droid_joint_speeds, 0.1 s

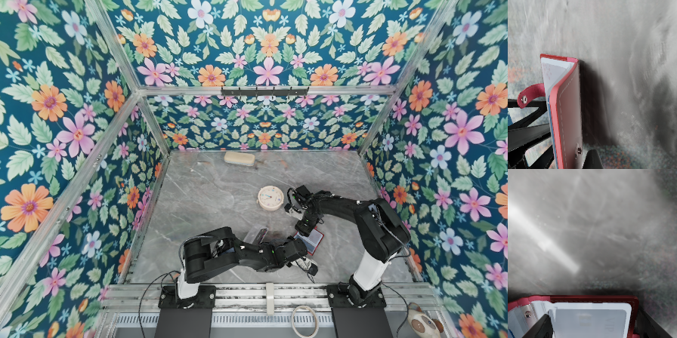R joints 29 103 58 -45 1 -22, 260 -169 15, 0 -2 -100, 77 -64 1, 66. L joints -74 110 53 11 -18 65, 173 -116 35, 48 -54 -69, -54 44 -71, 0. Camera -110 62 911, 62 0 -78, 0 -100 0

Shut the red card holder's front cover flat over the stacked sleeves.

[0.01, -0.08, 0.12, -0.18, 0.00, 0.02, 0.25, 0.02, 0.00, 0.09, -0.09, 0.03, 0.00, 1.00]
